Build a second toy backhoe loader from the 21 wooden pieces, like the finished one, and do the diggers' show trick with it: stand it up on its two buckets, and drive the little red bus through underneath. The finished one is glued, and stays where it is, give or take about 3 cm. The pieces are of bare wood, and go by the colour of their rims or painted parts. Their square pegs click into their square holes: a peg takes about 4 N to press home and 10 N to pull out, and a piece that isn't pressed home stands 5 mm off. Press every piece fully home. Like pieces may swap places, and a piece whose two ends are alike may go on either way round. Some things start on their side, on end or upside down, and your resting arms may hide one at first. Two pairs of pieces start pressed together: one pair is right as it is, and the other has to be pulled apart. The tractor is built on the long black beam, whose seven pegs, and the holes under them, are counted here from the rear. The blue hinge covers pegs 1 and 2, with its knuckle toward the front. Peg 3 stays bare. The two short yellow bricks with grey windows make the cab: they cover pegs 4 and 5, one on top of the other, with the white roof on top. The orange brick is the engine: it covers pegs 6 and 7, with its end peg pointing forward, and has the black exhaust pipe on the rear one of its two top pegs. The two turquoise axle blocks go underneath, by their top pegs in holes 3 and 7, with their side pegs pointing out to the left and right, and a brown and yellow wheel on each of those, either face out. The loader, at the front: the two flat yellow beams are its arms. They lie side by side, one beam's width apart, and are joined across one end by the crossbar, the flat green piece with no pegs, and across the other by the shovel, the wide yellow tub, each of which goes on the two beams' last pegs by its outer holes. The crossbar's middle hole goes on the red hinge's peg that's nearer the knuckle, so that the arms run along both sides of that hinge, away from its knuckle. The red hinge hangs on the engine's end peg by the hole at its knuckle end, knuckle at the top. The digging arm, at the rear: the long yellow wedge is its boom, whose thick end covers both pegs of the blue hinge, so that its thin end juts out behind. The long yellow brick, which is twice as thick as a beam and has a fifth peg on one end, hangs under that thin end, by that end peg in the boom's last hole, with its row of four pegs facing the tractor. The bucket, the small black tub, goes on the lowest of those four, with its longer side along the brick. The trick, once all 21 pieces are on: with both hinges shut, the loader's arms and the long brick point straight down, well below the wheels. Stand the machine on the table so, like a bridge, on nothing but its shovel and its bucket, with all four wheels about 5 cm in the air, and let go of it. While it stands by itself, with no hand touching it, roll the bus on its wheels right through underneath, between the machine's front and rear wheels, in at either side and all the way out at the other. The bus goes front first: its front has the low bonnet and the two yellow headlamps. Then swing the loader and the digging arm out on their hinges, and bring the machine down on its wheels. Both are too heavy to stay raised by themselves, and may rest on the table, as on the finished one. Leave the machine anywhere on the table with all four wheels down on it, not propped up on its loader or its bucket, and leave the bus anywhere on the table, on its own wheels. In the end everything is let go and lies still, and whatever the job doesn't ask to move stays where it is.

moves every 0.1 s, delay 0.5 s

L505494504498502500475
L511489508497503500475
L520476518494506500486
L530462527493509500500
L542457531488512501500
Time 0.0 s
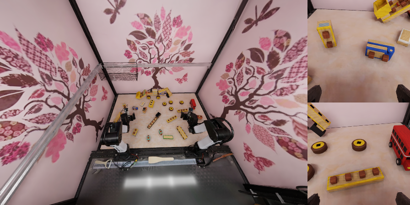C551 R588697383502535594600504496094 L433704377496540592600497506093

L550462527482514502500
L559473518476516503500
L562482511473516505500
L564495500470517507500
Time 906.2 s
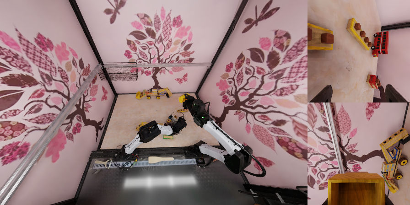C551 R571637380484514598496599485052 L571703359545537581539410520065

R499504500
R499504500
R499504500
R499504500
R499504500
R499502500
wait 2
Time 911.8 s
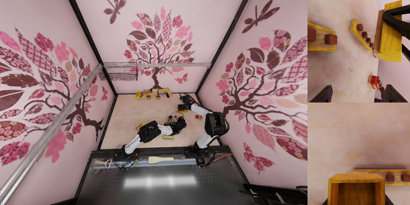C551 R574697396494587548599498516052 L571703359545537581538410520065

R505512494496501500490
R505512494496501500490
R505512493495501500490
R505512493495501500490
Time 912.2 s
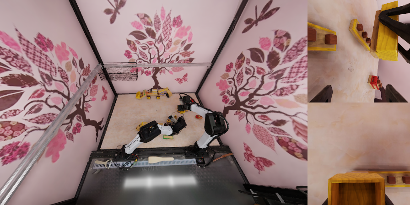C551 R574699396494587548599498516052 L571703359545537581538410520065

R505512493495501500490
R505512493495501500490
R505512493495501500490
R505512493495502500490
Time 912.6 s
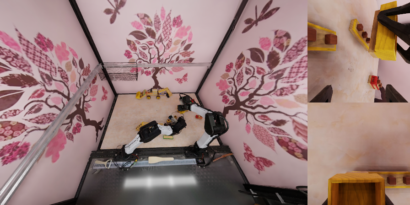C551 R574699397494587549599498516052 L571703359545537581538410520065

R504511493496501500490
R503508494496501500490
R502506495497501501490
R502505496
R501504496
R501504496
R501504496
R501504496
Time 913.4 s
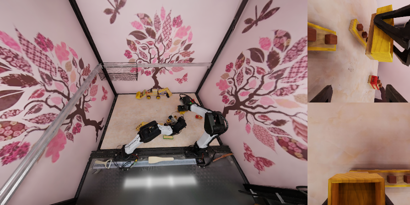C551 R575701396495588547599498516052 L571703359545537581538410520065

R501504496
R501504496
R501504496
R501503497
R501502498
R500502498
R500502498
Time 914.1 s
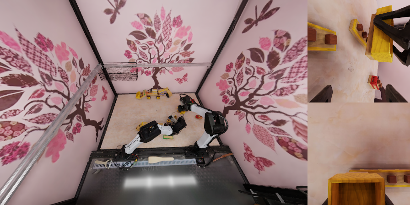C551 R575701396494588547599498516052 L571703359545537581538410520065

R500502498
hold
hold
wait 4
R499502501
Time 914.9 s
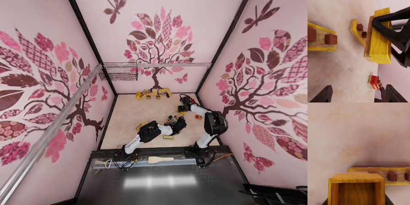C551 R575702395494589545599499515052 L571703359545537581538410520065

R499505501
R498507501
R498508502
R498506504
R498503505
R498502505503499501490
R498502506503499501490
R498501505
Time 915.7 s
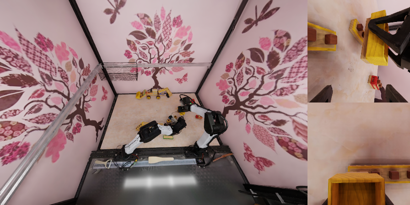C551 R575705394495590544599499515052 L571703359545537581538410520065

R498500506
R499498505
R499498505
R499498504
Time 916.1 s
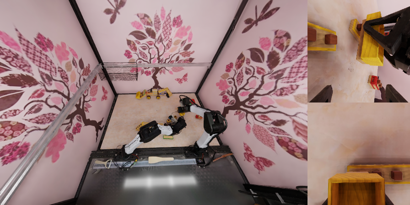C551 R575706394494590544599499515052 L571703359545537581538410520065

R499498504
R499498504
R499498504
R499498504
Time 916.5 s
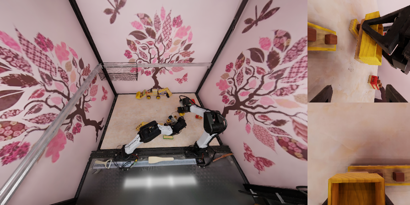C551 R575707394494589544599499515052 L571703359545537581538410520065

R499499504
R499499503
hold
hold
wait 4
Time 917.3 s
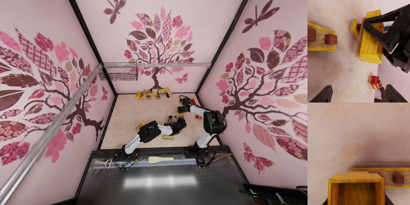C551 R575706395493589545599500515052 L571703359545537581538410520065

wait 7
R500500501
hold
R500501501
R500502501
R500504501
R500505500
R501506500
R501506498
R501507498
R501508497
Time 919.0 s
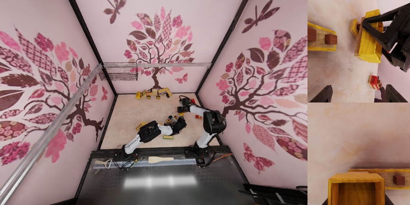C551 R575707395493589546599499515052 L571703359545537581538410520065

R501508496
R501508495
R501508495
R502508494497500499490
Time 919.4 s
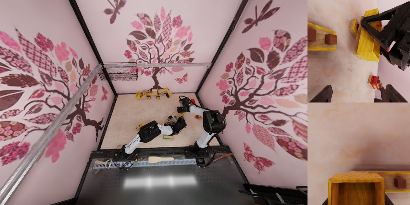C551 R574707396493588547599499516052 L571703359545537581538410520065

R502508494497500499490
R502508494497500499490
R502508494497501499490
R502508494497501499490
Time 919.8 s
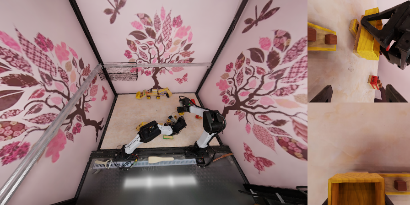C551 R574707397493587548599499516052 L571703359545537581538410520065

R502508494497501499490
R502508494497501499490
R502508494497501499490
R502508493497501499490
R502508493496501499490
R502508493496501499490
R502508493496500499490
R500500496498500499490
R497491499500500500490
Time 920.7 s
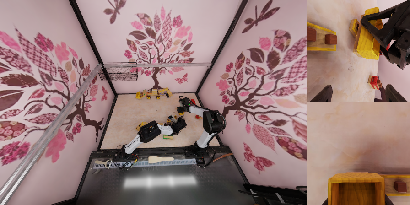C551 R574707397493587549599499516052 L571703359545537581538410520065

R498487499
R499483499
R500482495498500499490
R501481492496500499490
R500481494
R500481496
R500481501
R499479505504501500490
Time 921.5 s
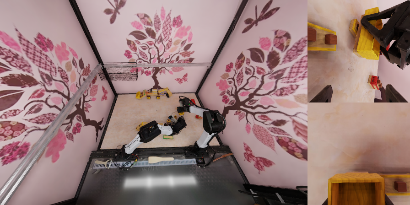C551 R574707396493588547599499516052 L571703359545537581538410520065

R499480506505501500490
R499481507505501501490
R498483507505500501490
R498484507505500501490
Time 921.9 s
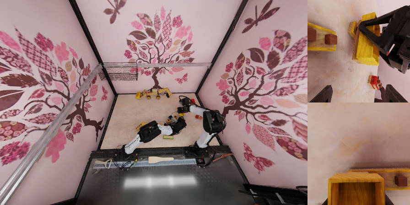C551 R575709394494591542599499516052 L571703359545537581538410520065

R498485507505500501490
R499486507505500500490
R499487507505501500490
R499487507505501500490
R498488507505500501490
R498489506505500501490
R498489506505500501490
R499489505504501500490
R499488505504501500490
R499488505504500500490
R499488505504500500490
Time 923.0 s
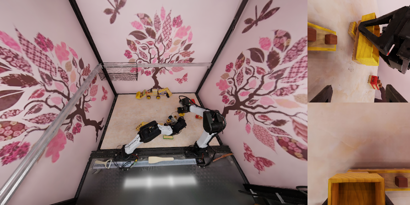C551 R575709394494591542599499516052 L571703359545537581538410520065

R498488505504500501490
R498488505504500501490
R498488505504500501490
R499488505504501500490
R499488505504501500490
R499488505504501500490
R499488505504500500490
R498488505504500501490
R498488505504500501490
R498488505504500501490
R499488505504500500490
R499488505504500500490
R499489505504500500490
R498489505504500501490
R498489505504500501490
R498489504504500501490
R499489504503500500490
R499489504503500500490
R499490503503500500490
R499490503503500500490
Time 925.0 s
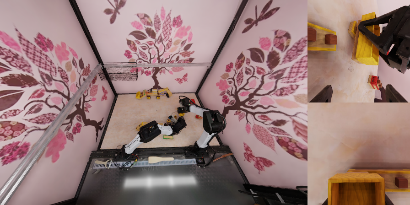C551 R575709394494590543599499516052 L571703359545537581538410520065

R498489503503500500490
R499489503503500500490
R499489503503500500490
R500508495500501500490
R502526487497502499490
R503535479493502498490
R504540472487502497490
R505543468483502497490
R506549463480501497490
R506548463480501497490
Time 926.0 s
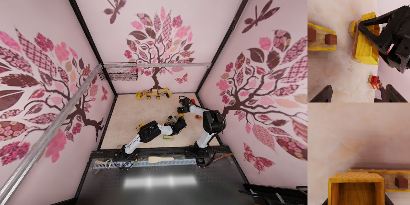C551 R575709394494590544599499516052 L571703359545537581538410520065

R506548463481501497490
R502523482491501498490
R500498502501501500490
R500499501
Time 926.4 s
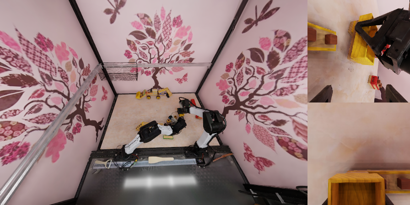C551 R575710394494589546599499515052 L571703359545537581538410520065

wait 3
L498494502501504504500
L496489505502507509500
L490481511503514518500
L485472516504519524500
L480461520506528530500
L477455520507535534500
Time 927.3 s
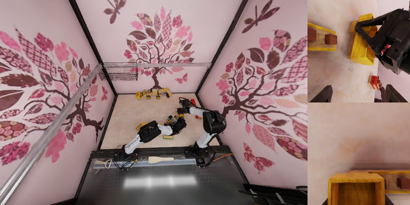C551 R575710394494588546599499515052 L571703359545537581539410520065

L473461515507542537500
R500501498 L469464514508545536500
R500491497 L461465513510547531500
R501481497 L456467512511549527500
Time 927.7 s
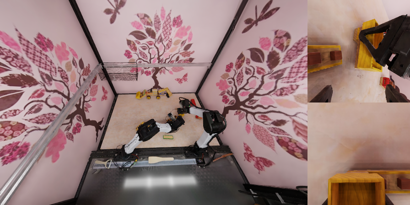C551 R575710394494588546599499514052 L565703365546546576560421513065

R499464499 L454473504511553523500
R498448502 L460482489509558520500
R482443500503495500490 L462490477509562514500
R467445495504491501490 L463493471510564507500
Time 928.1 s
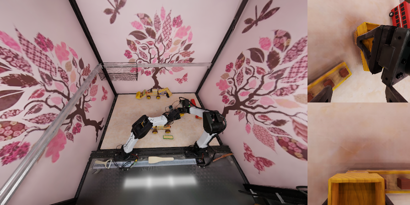C551 R575710394494588547599500513052 L556697370553564556583448481065

R446461485502485501490 L463495467512563498500
R433473477501482501490 L459500467514561492500
R428479472501481501490 L460508464517558485500
R428477471503481502490 L464510464519556479500
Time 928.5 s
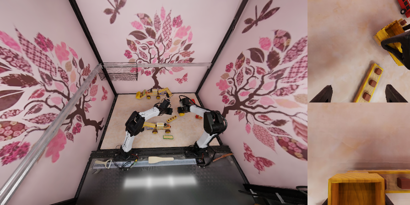C551 R574702394495590544599499514052 L538694377557574535575469442065

R442480476504484502490 L470514466521549474500
R453483481505488503490 L476516473523542470500
R471493490505493503490 L487523478517531475500
R482501496505497503490 L496528484511522480500
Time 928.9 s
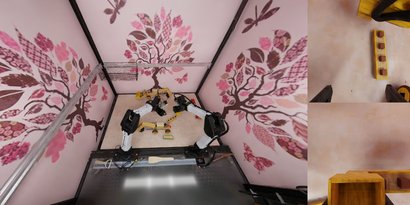C551 R552697386487591540594499534052 L522698374569572508535477409065

R492507502505500503490 L503522488506514486500
R496510503504501503490 L505515489503509489500
R496506506504501503490 L505505489501506491500
R495503507504501503490 L505500489498505492500
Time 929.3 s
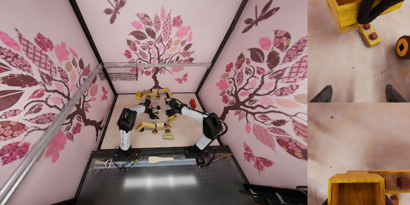C551 R536696377481591537587499550052 L511705370579560493499490401065

R495503506503501503490 L505498488496504493500
R496504504503501502490 L504498487495504494500
R497505503 L504498487495504495500
R497505503 L504498487495503495500
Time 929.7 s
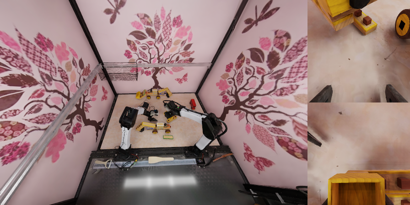C551 R533700375479590537586499551052 L509714370583554489486501401065

R497503504 L504498487494503495500
R498501505 L503498487494503495500
R498499504 L503498487494503495500
R498499504 L503498487494503495500
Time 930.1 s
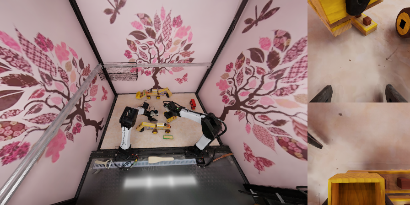C551 R533702375479590538586499551052 L509714370584553489485503401065

R498499504 L503498486494503495500
R498499503 L503498486494503495500
R498499503 L503498486494503495500
R498499503 L503498486494503495500
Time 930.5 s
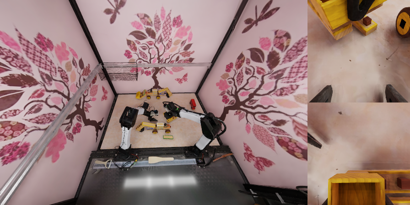C551 R533702375478590539586499551052 L509714370584553489485503401065

R498499503 L503498486494503495500
R498499503 L503498488494503496500
R499500503 L502499491495502497500
R499500502 L501500494496501498500
L500500496497501499500
L500501496
L500501496
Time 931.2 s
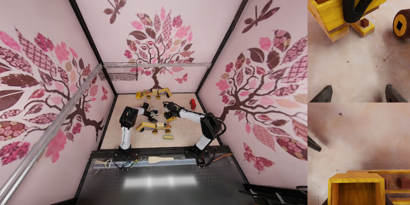C551 R532702375478589539586499551052 L510714368585551487484502401065

L500501497
L500501497
L500501497
L500501497
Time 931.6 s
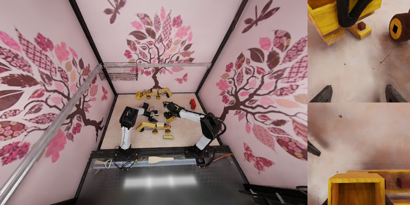C551 R532702376478589540586499551052 L510714368586549486483501401065

L500501497
L500501497
L500500498
hold
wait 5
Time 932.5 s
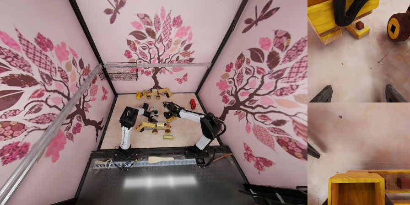C551 R532702376478589540586499550052 L510714367586549484483499402065

R500503500
R500506500
R500508500 L501499501
R500508500
R499505501
R499504502
R499503502
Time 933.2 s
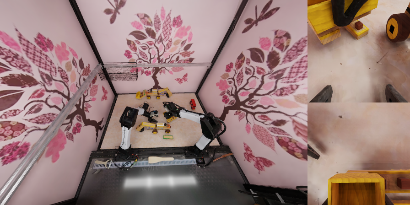C551 R532703376478589540586499550052 L510714366586549484483498402065

R499504501
R499502501
hold
hold
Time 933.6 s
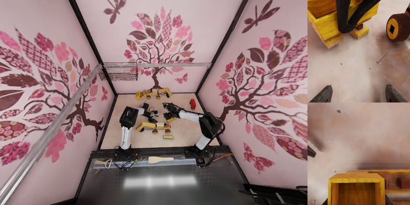C551 R532706375478589540586499550052 L510714367586549484483498402065

hold
hold
R499500501500500501490
hold
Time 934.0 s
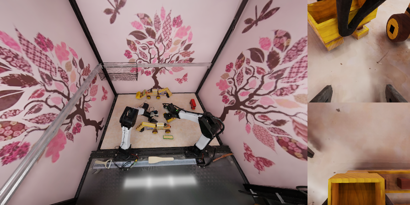C551 R532707375478589540586499550052 L510714367586549484483498402065

R499501500
R500503500
R500504500
R500505500
R500505500
R500505500
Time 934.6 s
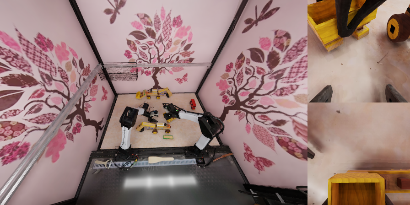C551 R532707376477589540586499550052 L510714367586549484483499402065

R500505500
R500505500
R500504500
R500503500
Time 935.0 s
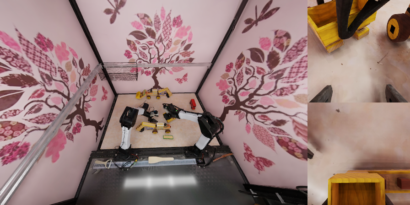C551 R532708376477589540586499550052 L510714367586549484483499402065

R500502500
R500502500
R500502500
R500502500
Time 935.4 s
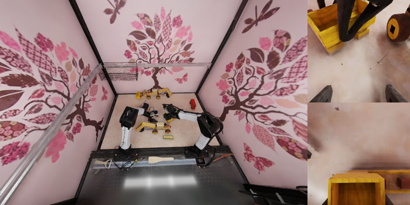C551 R532709376477589540586499550052 L510714367586549484483499402065

R500502500
R500502500
R500502500
R500502500
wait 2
R502510496497500499490
R505519492495500497490
R508526487493500495490
R511530482491500494490
R513535480489500493490
R516539477487500492490
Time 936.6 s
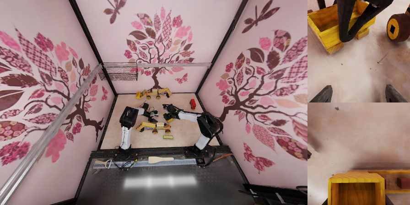C551 R532709376477589541586499550052 L510714367586549484483499402065

R516539477487500492490
R515539477487500492490
R507519488494500496490
R499499500500500500490
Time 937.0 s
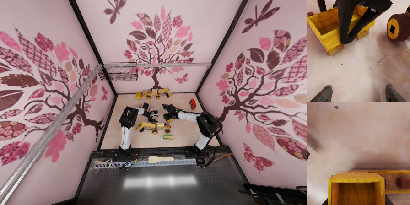C551 R532710376477588541586499550052 L510714367586549484483499402065

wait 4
R500500500499500500534
R500500500500500500534
R500500500499500500529
R500497499
R500496499
R500496498
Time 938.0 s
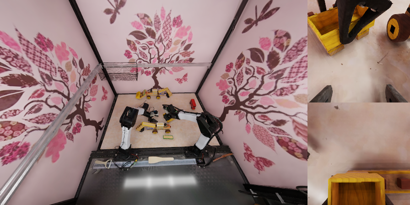C551 R532710376477588541586499550056 L510714367586549484483499402065

R500496498
R500496498
R500496498
R500496499
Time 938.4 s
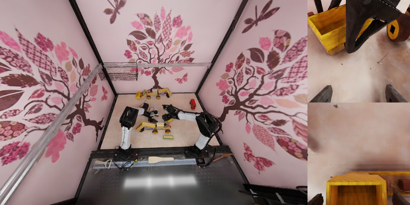C551 R532711376477589540586499550085 L510714367586549484483499402065

R501496499
R502486496
R503476493
R506461489
R507446488
R509434483502497501500
R511432476501495500500
R518437461498486497500
R523442449496477494500
R525455436495468493500
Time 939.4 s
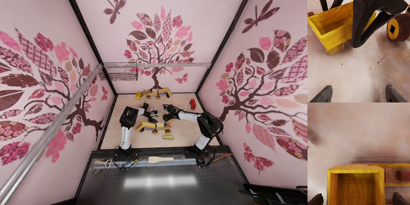C551 R534707373478590539586499550085 L510714367586549484483499402065

R525465428495462493500
R526485423495459495500
R525503420495457496500
R524527419495456497500
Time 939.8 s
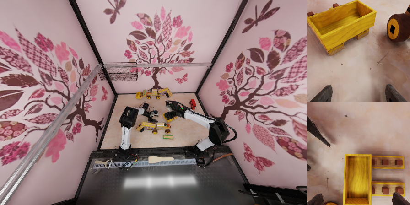C551 R537687366474589538582499558085 L510714367586549484483499402065

R520538422496456499500
R515545431498460502500
R511545439500463505500
R504540458501472506500
